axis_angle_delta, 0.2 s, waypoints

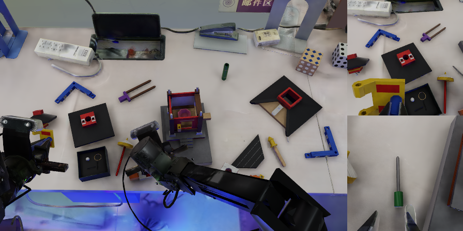R 343 68 32, 60 25 -76, 41 -91 2, 24. L 287 285 225, 81 -14 -57, -16 -99 1, 10. Camera 0 -2 862, 48 1 -88, -1 -100 -1

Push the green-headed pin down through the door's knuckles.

right position: 0.4 -0.2 -0.2; rotation: 0.49 0.00 0.87 2.1
left position: 0.0 0.0 0.0; gripper: 0.0
